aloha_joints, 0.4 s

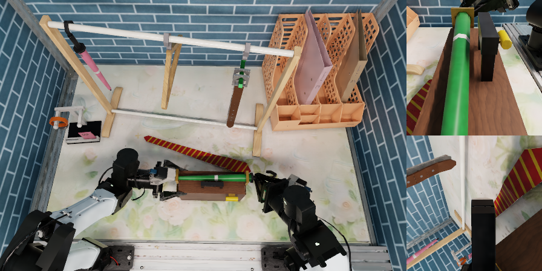R joints 27 36 24 -20 -3 106, 231 -183 164, 74 41 -53, -59 1 -81, 13. L joints -23 87 27 32 66 24, 220 44 141, -3 -98 -19, -100 3 1, 68. Camera 53 -17 922, 38 0 -92, 1 -100 0
[-0.396, 1.519, 0.469, 0.563, 1.159, 0.426, 0.74, 0.466, 0.632, 0.412, -0.352, -0.054, 1.844, 0.14]

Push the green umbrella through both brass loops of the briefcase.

[-0.387, 1.523, 0.466, 0.541, 1.146, 0.437, 0.31, 0.538, 0.646, 0.424, -0.275, -0.099, 1.877, 0.00]
